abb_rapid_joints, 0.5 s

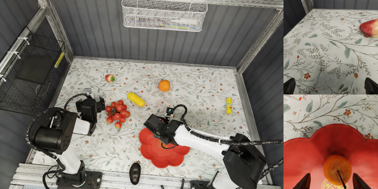R joints 55 95 58 -40 26 61, 243 -78 72, 47 -8 -88, -16 -99 0, 60. L joints -4 100 25 48 -22 -4, 396 336 58, 85 31 -42, 29 -95 -10, 96. Camera -80 20 905, 53 3 -84, 8 -100 1
T_ROB_R: MoveAbsJ [54.6,94.6,57.8,-39.8,26.0,61.3], vmax, fine, tool0;
T_ROB_R: g_MoveTo 59.7;
T_ROB_L: MoveAbsJ [-4.2,99.8,24.8,48.4,-21.6,-4.3], vmax, fine, tool0;
T_ROB_L: g_MoveTo 95.8;

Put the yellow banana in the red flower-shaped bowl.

T_ROB_R: MoveAbsJ [48.2,101.7,86.1,-52.2,14.0,22.2], vmax, fine, tool0;
T_ROB_R: g_MoveTo 88.4;
